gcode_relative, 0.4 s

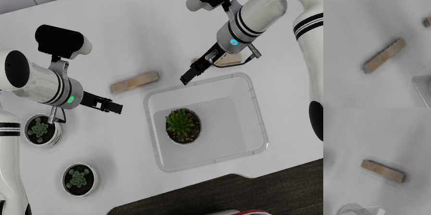R 405 -114 167, -4 39 -92, 45 -82 -37, 64. L 382 99 156, 1 -31 -95, -51 -82 26, 64. Camera 152 25 986, 23 -6 -97, -23 -97 0

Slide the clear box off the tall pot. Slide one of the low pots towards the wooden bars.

T1 G91 G1 X13.4 Y-49.9 Z18.5 A-6.4 B-2.0 C-11.6 S63.6
